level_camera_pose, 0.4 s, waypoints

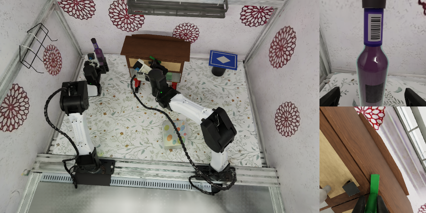R -15 661 585, -10 11 99, 56 -82 15, 16. L -372 829 754, -7 6 100, 100 0 7, 83. Camera 935, 1 89 46, 100 -1 0
R496665396490511599556418515016 L407707439493506600600500507083

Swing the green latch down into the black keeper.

R494670396491511599527405513015 L407707439493506600600500507084
